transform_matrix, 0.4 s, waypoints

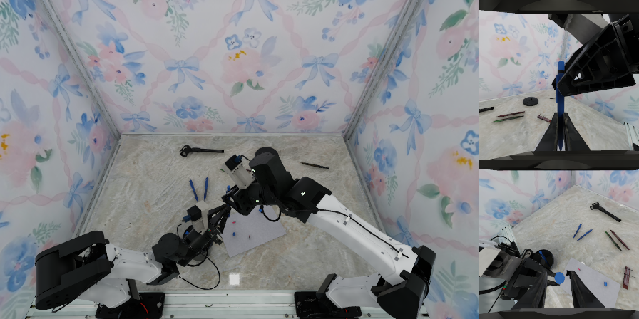R 231 0 286, 34 70 -63, 79 -57 -21, 35. L 214 10 238, 69 -69 23, -72 -66 19, 9. Camera -126 -18 888, 63 -1 -78, -1 -100 1
right matrix: 0.509 0.790 0.340 0.231 0.424 -0.575 0.700 0.000 0.749 -0.212 -0.628 0.286; gripper: 0.035
left matrix: -0.021 -0.723 0.690 0.214 0.301 -0.663 -0.685 0.010 0.953 0.193 0.232 0.238; gripper: 0.009

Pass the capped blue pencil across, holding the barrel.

right matrix: 0.512 0.783 0.353 0.229 0.416 -0.585 0.696 -0.004 0.752 -0.209 -0.625 0.284; gripper: 0.036
left gripper: 0.000
